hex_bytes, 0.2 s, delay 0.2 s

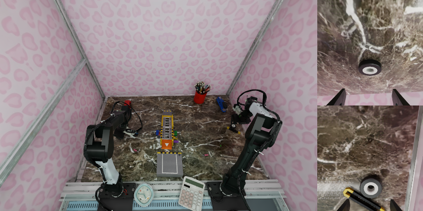R 554 825 533, -1 99 17, 100 0 2, 55. L -285 821 450, -36 93 6, -17 0 -99, 62. Camera 876, -1 76 65, 100 2 0

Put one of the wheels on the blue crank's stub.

7E181982E7D78018D266B81480085F800800800526
